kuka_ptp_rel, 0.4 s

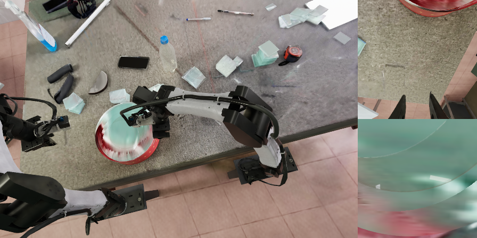R joints 52 121 94 -50 -11 -32, 256 80 56, -1 30 -95, 100 -7 -3, 91. L joints 28 96 92 -86 0 108, 263 439 182, 0 0 -100, -98 -18 0, 29. Camera -1 -12 776, 35 0 -94, -23 -97 -9

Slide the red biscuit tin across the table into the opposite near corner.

R: PTP_REL {A1 1.42, A2 3.62, A3 5.80, A4 -2.11, A5 0.81, A6 1.58}
R: GRIP(90.2)
L: GRIP(27.5)
